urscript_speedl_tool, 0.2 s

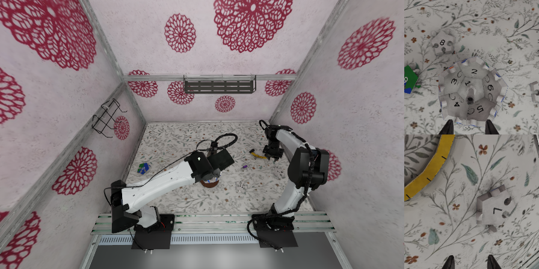R 447 706 378, 29 94 -18, 76 -34 -56, 30. L 40 570 272, 12 84 52, 97 1 -24, 30. Camera 799, 0 77 64, 100 0 0

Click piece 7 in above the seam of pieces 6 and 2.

speedl(in_tool([0.000, 0.001, 0.019, 0.02, 0.00, 0.00]), a=5) # right
rq_move(175) # right
speedl(in_tool([0.000, 0.000, 0.000, 0.00, 0.00, 0.00]), a=5) # left
rq_move(172) # left
